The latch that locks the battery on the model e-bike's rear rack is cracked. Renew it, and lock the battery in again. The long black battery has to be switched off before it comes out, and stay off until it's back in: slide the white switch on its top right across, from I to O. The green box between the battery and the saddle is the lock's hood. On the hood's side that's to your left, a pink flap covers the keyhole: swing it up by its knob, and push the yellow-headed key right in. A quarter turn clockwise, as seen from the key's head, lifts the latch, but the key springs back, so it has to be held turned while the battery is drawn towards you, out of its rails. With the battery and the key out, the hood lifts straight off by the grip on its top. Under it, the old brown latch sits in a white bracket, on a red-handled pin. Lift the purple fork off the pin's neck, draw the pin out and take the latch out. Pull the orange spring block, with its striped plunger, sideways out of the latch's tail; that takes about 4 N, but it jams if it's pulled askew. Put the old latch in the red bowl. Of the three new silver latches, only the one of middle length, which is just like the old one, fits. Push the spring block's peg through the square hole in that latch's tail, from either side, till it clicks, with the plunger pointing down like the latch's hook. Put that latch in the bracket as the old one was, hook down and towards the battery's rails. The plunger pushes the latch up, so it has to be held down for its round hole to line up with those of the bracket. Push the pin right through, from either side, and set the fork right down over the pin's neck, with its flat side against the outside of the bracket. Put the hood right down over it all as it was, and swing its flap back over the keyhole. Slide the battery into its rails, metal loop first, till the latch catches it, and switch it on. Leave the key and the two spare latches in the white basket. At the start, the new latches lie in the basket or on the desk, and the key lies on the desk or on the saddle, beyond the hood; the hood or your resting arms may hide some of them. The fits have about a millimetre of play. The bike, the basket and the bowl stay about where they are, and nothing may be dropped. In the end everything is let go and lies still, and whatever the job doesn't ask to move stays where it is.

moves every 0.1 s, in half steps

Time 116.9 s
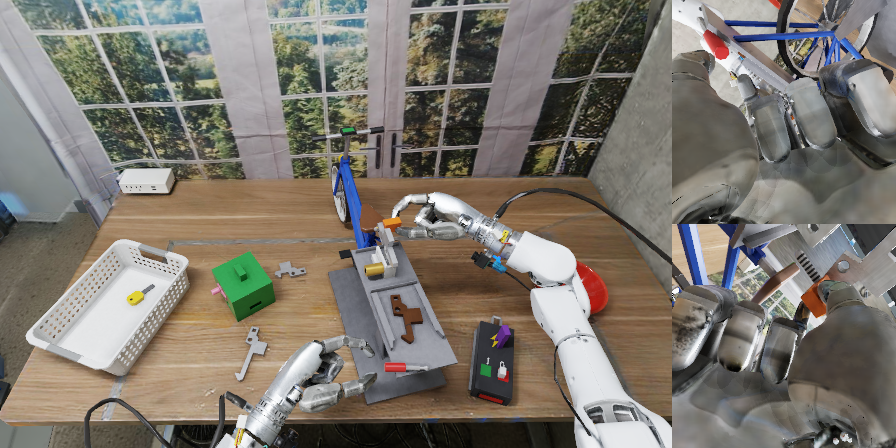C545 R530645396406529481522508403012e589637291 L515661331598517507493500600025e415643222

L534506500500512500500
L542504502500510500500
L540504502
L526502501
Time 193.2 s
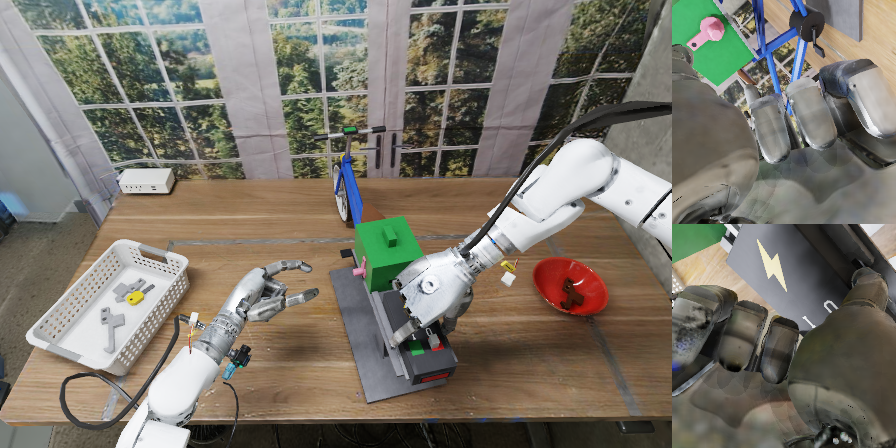C545 R536656346496598518597500522068e616584302 L488657369597516519477526594057e428652230

R492500534
R492500532e481472519
R492500532e481466519
R493500526
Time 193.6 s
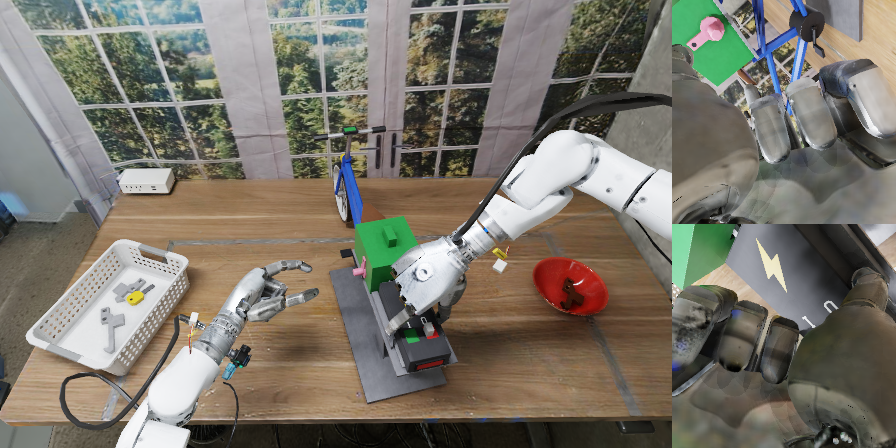C545 R535656351496598517597500523068e612581306 L488657369597516519477526594057e428652230

R497500514
hold
hold
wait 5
R500500498
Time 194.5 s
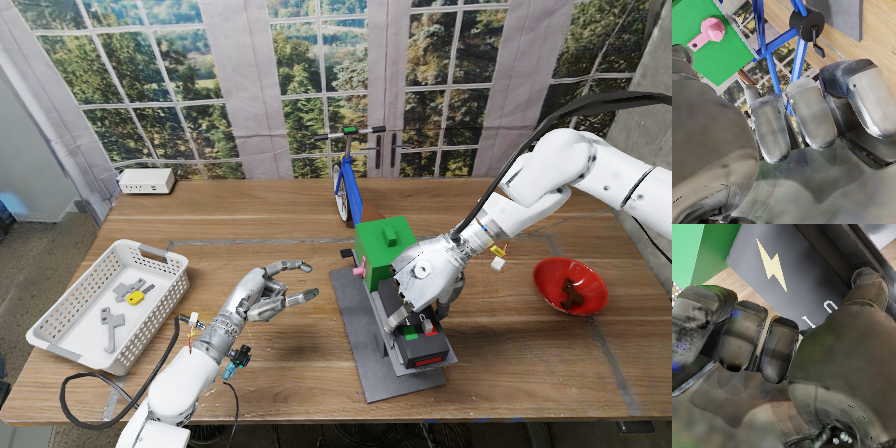C545 R535656352496598518597499523068e612580306 L488657369597516519477526594057e428652230

R502500492
R503500488
R503500484e512474489
R503500484e510474492
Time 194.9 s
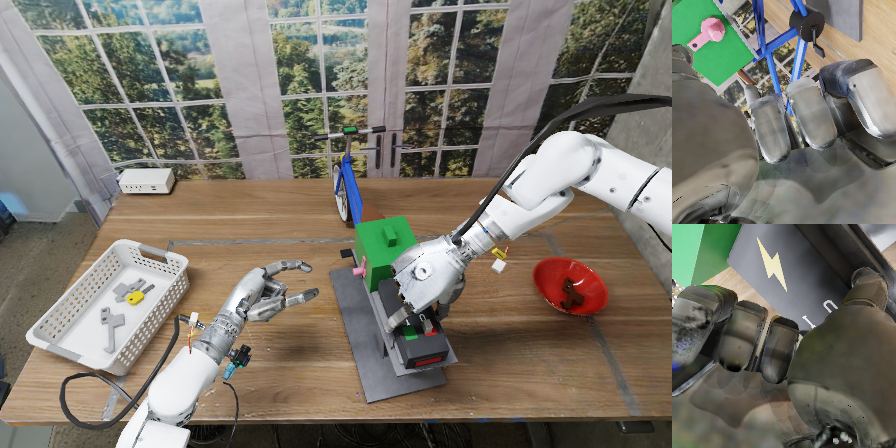C545 R535656352496598520598499522068e613578305 L488657369597516519477526594057e428652230

R503500486
R503500486
R503500486
R503500486
